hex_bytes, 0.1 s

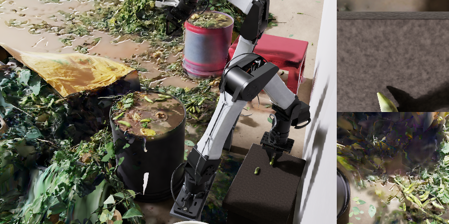R 18 544 1286, -44 88 18, 38 0 93, 95. L 371 870 883, 0 100 -1, 88 0 -47, 10. Camera 1048, 0 60 80, 100 0 0

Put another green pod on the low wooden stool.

800800800800800800000800800800800800800E82
